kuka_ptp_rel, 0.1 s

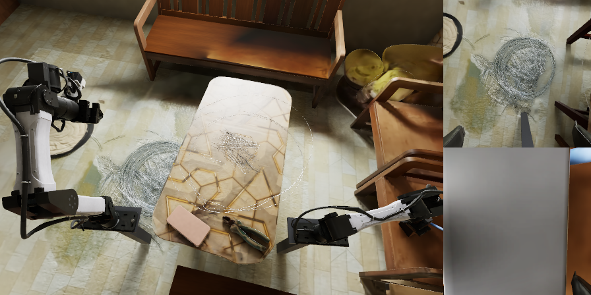R joints -73 170 110 -6 16 -17, 117 -943 38, -14 -46 -88, -84 -41 35, 92. L joints 12 77 99 -85 5 10, 271 442 582, 48 2 -88, 1 -100 -1, 92. Camera -180 -16 1241, 48 1 -88, 6 -100 2

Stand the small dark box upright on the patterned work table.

R: GRIP(88.1)
